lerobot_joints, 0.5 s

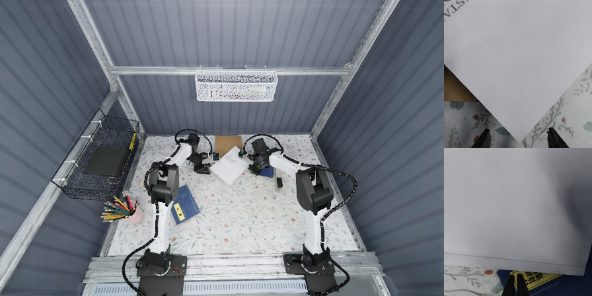R joints 21 121 90 -37 -3 -36, 453 -119 51, 32 19 -93, 82 -55 17, 0. L joints -12 134 109 -58 31 76, 450 126 52, 0 -52 -86, -100 -1 0, 51. Camera -98 55 913, 63 -1 -78, -1 -100 0
{"right_j1.pos": 21.1, "right_j2.pos": 121.2, "right_j3.pos": 90.1, "right_j4.pos": -36.7, "right_j5.pos": -2.7, "right_j6.pos": -36.3, "right_grip.pos": 0, "left_j1.pos": -11.7, "left_j2.pos": 134.3, "left_j3.pos": 109.5, "left_j4.pos": -58.5, "left_j5.pos": 31.0, "left_j6.pos": 75.7, "left_grip.pos": 55}

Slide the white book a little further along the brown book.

{"right_j1.pos": 21.1, "right_j2.pos": 121.3, "right_j3.pos": 89.7, "right_j4.pos": -36.3, "right_j5.pos": -2.7, "right_j6.pos": -36.6, "right_grip.pos": 0, "left_j1.pos": -11.5, "left_j2.pos": 135.3, "left_j3.pos": 109.4, "left_j4.pos": -58.3, "left_j5.pos": 31.2, "left_j6.pos": 75.7, "left_grip.pos": 54}
